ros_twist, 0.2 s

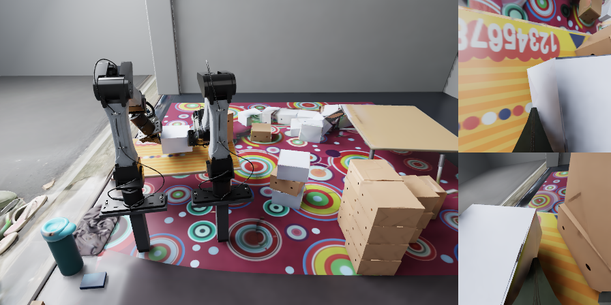R 352 -67 253, 80 33 -50, 28 -94 -18, 0. L 353 75 256, 36 -39 -85, -13 -92 37, 0. Camera -765 -50 822, 86 -14 -50, -16 -99 0

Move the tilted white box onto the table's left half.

right_twist: {linear: {x: 0.032, y: 0.202, z: 0.038}, angular: {x: 0.10, y: 0.04, z: 0.71}}
right_gripper: {position: 0.000}
left_twist: {linear: {x: 0.030, y: 0.120, z: 0.057}, angular: {x: -0.07, y: -0.03, z: 0.38}}
left_gripper: {position: 0.000}
